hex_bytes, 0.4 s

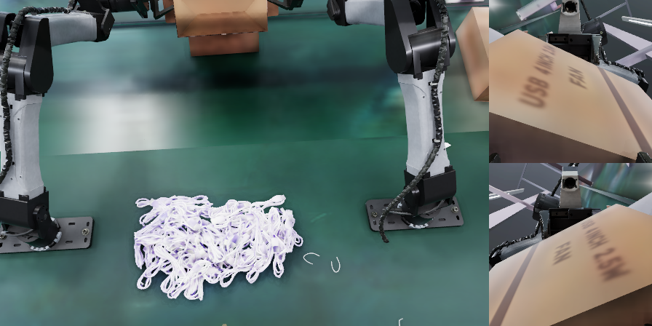R 39 612 742, -100 -1 -2, -2 89 46, 88. L -175 619 728, 100 -2 7, 1 -89 -45, 85. Camera 809, -1 90 43, 100 2 0

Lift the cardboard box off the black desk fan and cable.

80C8077FD7F78008071078087F580780B7FC7EC14A
